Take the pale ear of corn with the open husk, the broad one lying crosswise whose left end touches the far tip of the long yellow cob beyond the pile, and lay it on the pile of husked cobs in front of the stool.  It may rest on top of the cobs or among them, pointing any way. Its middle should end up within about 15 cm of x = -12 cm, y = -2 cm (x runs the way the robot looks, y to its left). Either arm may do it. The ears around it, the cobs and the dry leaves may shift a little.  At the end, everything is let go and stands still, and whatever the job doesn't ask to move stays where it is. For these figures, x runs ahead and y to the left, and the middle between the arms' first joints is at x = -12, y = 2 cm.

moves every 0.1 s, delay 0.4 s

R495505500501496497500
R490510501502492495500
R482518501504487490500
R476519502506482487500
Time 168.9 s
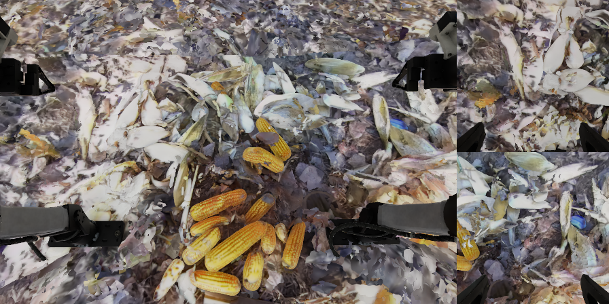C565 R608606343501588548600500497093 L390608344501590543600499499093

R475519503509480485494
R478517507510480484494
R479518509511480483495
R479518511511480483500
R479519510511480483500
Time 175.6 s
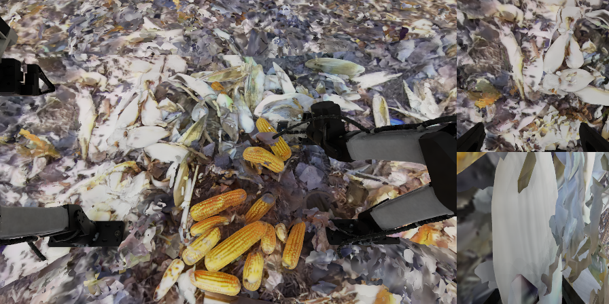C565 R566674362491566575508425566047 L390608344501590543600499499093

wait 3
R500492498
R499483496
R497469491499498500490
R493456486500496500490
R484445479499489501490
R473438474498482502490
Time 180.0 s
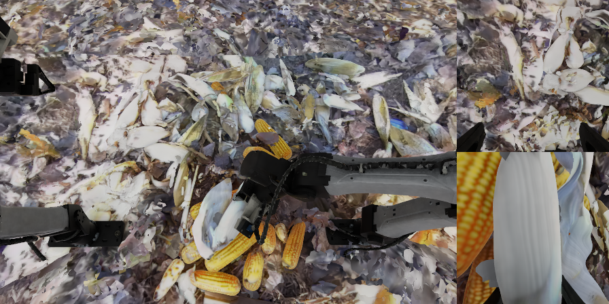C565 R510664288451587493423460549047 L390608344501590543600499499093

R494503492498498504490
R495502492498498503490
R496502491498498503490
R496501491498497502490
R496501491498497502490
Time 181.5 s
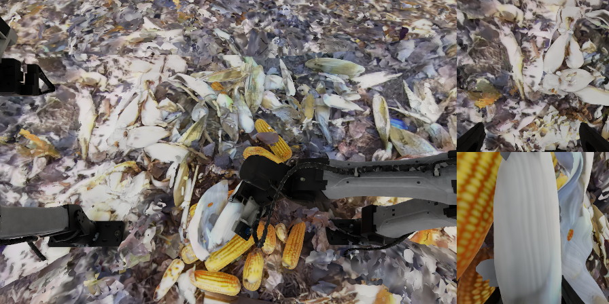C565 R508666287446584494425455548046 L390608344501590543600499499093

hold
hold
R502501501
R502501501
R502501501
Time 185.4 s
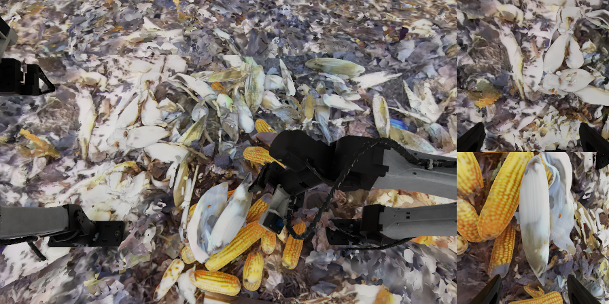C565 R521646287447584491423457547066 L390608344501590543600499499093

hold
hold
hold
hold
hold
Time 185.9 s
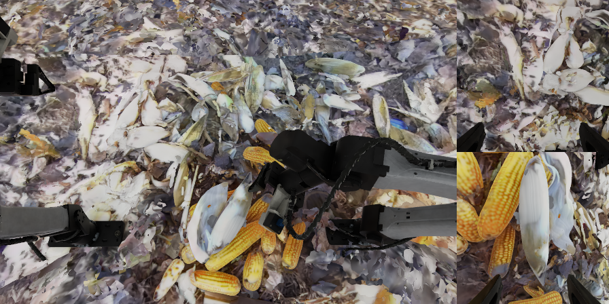C565 R521646287447584491423457547066 L390608344501590543600499499093

hold
hold
hold
hold
hold
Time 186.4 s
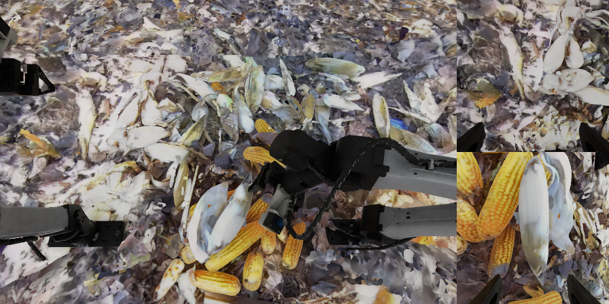C565 R521646287446584491424456547066 L390608344501590543600499499093

done
